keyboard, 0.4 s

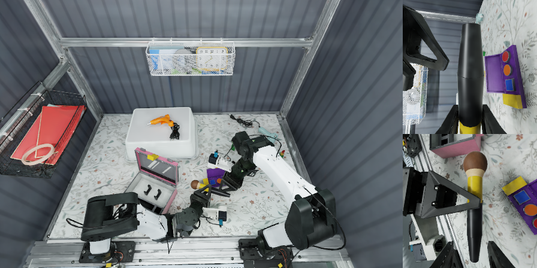R 80 704 323, -51 84 -18, 35 40 85, 38. L 25 751 328, 50 12 86, 1 99 -15, 24. Camera 867, -1 77 64, 100 1 0

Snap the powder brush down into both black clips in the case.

L> x24
